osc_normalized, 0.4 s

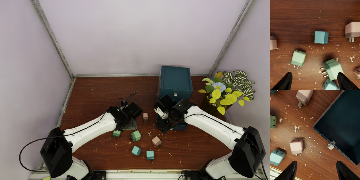R 242 -118 136, 21 6 -98, 55 -83 7, 68. L 246 109 133, 38 1 -92, 5 -100 1, 77. Camera -122 48 893, 63 1 -78, 1 -100 0

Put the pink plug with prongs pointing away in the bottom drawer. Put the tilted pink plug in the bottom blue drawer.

[-0.194, 0.103, -0.208, 0.015, 0.071, 0.083, -0.38, 0.067, 0.278, -0.058, -0.011, 0.075, 0.038, -0.57]
